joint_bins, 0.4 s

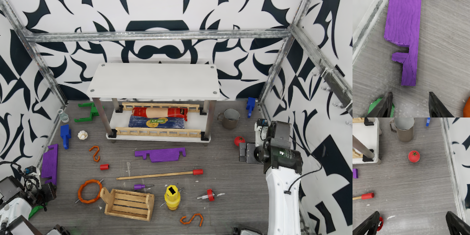R joints -17 62 65 -58 -6 -9, 271 -363 227, 57 -6 -82, -10 -100 1, 92. L joints 46 60 23 -21 19 18, 205 442 44, 55 14 -82, 37 -93 9, 49. Camera -110 -83 889, 63 0 -77, -1 -100 -1

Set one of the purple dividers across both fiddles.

128 128 128 128 128 128 252 129 129 128 129 128 129 136
